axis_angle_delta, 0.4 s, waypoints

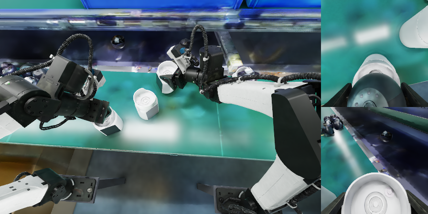R 444 -29 127, 47 81 -36, 87 -50 2, 82. L 252 199 147, 33 -9 -94, -25 -97 0, 72. Camera 62 -37 601, 42 5 -91, 6 -100 -3

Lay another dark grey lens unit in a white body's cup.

right position: -0.7 0.2 -1.7; rotation: -0.69 0.67 0.26 4.5; gripper: 4.1
left position: 0.2 0.0 -1.1; rotation: 0.31 0.65 0.70 1.2; gripper: 3.1
